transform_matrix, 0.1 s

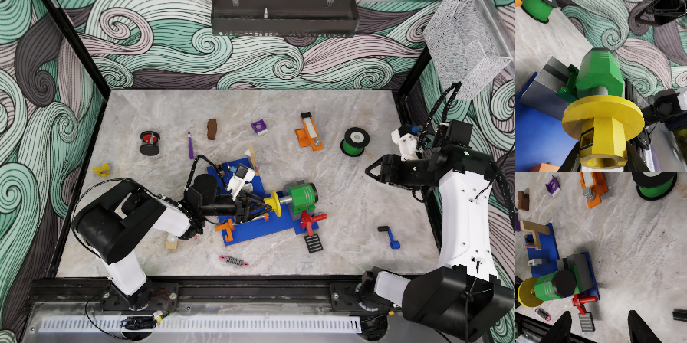R 270 -306 221, 42 41 -81, 0 -89 -45, 49. L 225 -29 112, 8 -98 -19, -68 -19 71, 36. Camera -90 0 890, 48 -1 -88, 0 -100 1
right matrix: 0.908 -0.001 0.419 0.270 -0.190 -0.892 0.410 -0.306 0.373 -0.452 -0.810 0.221; gripper: 0.049
left matrix: 0.729 -0.680 0.075 0.225 -0.075 -0.189 -0.979 -0.029 0.680 0.708 -0.189 0.112; gripper: 0.036

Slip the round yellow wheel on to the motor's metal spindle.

right matrix: 0.909 -0.001 0.417 0.270 -0.190 -0.891 0.412 -0.306 0.371 -0.454 -0.810 0.221
left matrix: 0.724 -0.683 0.092 0.229 -0.064 -0.199 -0.978 -0.033 0.686 0.703 -0.188 0.111; gripper: 0.000
